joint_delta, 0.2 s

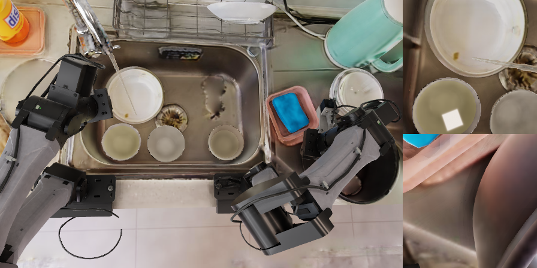R joints -57 64 46 -69 6 -46, 85 -377 311, -4 -9 -99, -18 -98 10, 48. L joints -19 54 39 -51 2 -30, 201 160 315, 36 -14 -92, 15 -97 21, 40. Camera -5 5 1049, 18 -12 -98, -2 -99 12

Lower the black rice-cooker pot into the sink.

R487514461554508490499 L614510595431626636501
